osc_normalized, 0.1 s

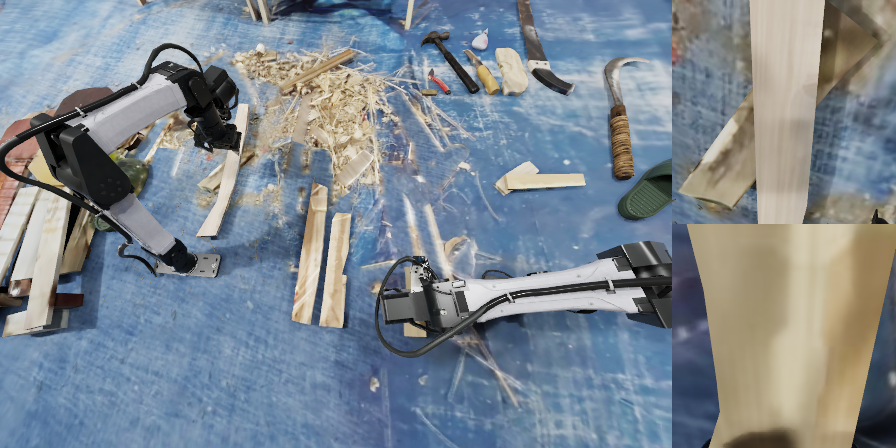R -63 -184 50, 0 -6 -100, 3 -100 6, 52. L 334 396 128, 6 20 -98, 7 -98 -19, 71. Camera -80 -6 716, 32 7 -94, 9 -100 -4

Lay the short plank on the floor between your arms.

[0.001, 0.000, -0.016, 0.000, 0.000, 0.000, 0.76, -0.002, 0.005, -0.016, 0.000, 0.000, 0.000, -0.55]
